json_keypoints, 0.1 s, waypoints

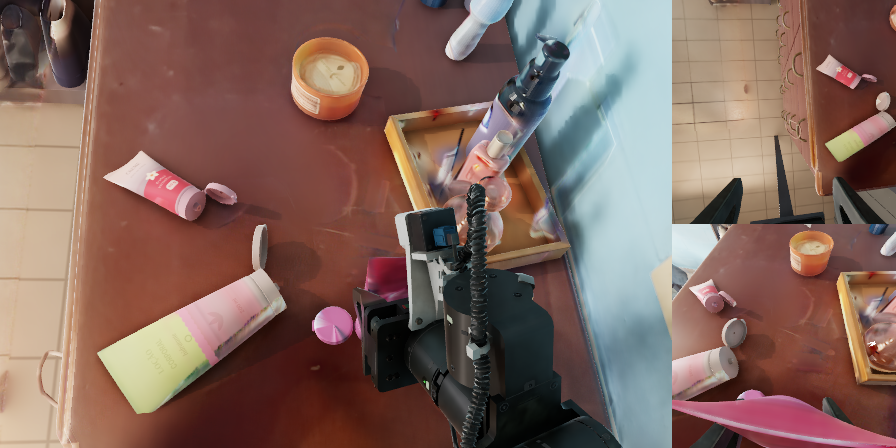R 259 -150 115, 78 21 -59, 23 -97 -4, 55. L 301 247 280, 39 -12 -91, -6 -99 10, 63. Camera 7 6 699, 48 -17 -86, -8 -99 15
{"right": {"points": [165.2, -174.9, 185.5, 250.3, -113.3, 116.6, 267.7, -185.7, 113.6]}, "left": {"points": [254.4, 260.9, 389.9, 298.8, 205.4, 284.6, 304.0, 288.2, 276.2]}}

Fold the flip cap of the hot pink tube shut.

{"right": {"points": [171.3, -177.8, 216.2, 263.1, -115.7, 160.5, 275.0, -176.7, 148.1]}, "left": {"points": [274.0, 237.4, 391.6, 313.1, 172.3, 293.5, 321.7, 232.6, 277.1]}}
